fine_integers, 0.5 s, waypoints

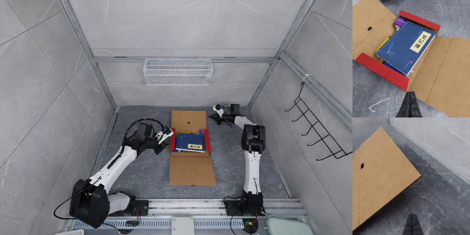R 591 -204 50, 40 84 -37, 90 -44 -4, 0. L 284 105 178, 33 -69 -64, -89 -46 3, 0. Camera -114 64 889, 64 -1 -77, 0 -100 1
59055,-20436,5005,-18726,-11267,-12313,0,28396,10485,17848,21292,-12787,9715,0

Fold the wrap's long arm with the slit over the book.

60443,-20377,4527,-17958,-11225,-12782,0,28577,10568,17644,21525,-12712,10126,0
